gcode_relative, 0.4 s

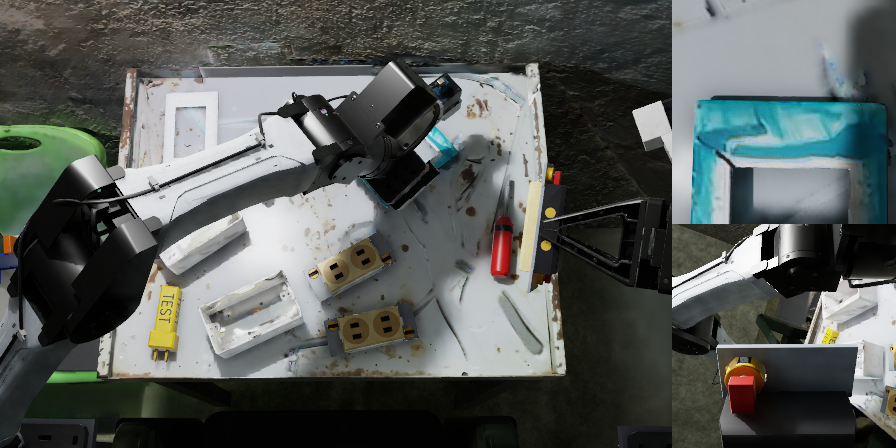R 180 -168 943, 24 92 -30, 32 -36 -88, 39. L 362 -61 664, 30 -38 -88, -79 -62 0, 71. Camera -1 -8 1504, 31 4 -95, 1 -100 -3

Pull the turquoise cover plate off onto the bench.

T1 G91 G1 X0.0 Y0.0 Z0.0 A0.0 B0.0 C0.0 S27.8
T2 G91 G1 X0.1 Y0.1 Z-0.1 A-0.1 B-0.1 C0.0 S68.2
